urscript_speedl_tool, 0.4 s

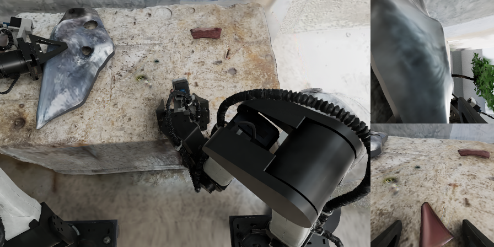R -10 605 279, -19 42 89, 98 0 21, 78. L -308 572 397, 83 29 47, 34 -94 -3, 59. Camera 617, 1 94 34, 100 -1 0

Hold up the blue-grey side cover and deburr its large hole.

speedl(in_tool([0.001, 0.000, -0.001, 0.01, 0.00, 0.00]), a=5) # right
rq_move(211) # right
speedl(in_tool([-0.001, 0.038, -0.001, 0.00, 0.01, -0.01]), a=5) # left
rq_move(125) # left
